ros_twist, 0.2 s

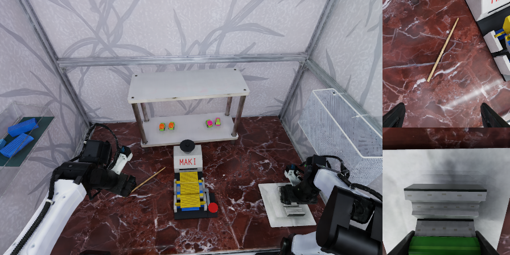R 207 -401 47, 13 2 -99, -3 -100 -2, 64. L 253 248 183, 41 -19 -89, -42 -91 1, 87. Camera -116 22 828, 70 -4 -72, -6 -100 0

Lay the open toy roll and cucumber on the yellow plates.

right_twist: {linear: {x: 0.127, y: 0.080, z: 0.061}, angular: {x: -0.02, y: -0.03, z: -0.16}}
right_gripper: {position: 0.054}
left_twist: {linear: {x: 0.000, y: 0.000, z: 0.000}, angular: {x: 0.00, y: 0.00, z: 0.00}}
left_gripper: {position: 0.088}
